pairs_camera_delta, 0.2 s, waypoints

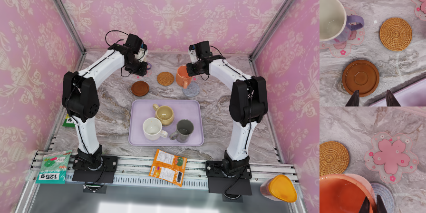R 174 -200 932, -16 -9 98, 96 -25 14, 9. L -93 -182 893, 25 11 96, 91 31 -27, 35. Camera 841, 0 -49 -87

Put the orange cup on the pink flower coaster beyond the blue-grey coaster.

R: position x=+25 y=-29 z=+15 rotation rx=-0.8 ry=+4.2 rz=+5.9 grip=-9 | L: position x=+20 y=+37 z=-23 rotation rx=-2.9 ry=+4.5 rz=+5.9 grip=+1
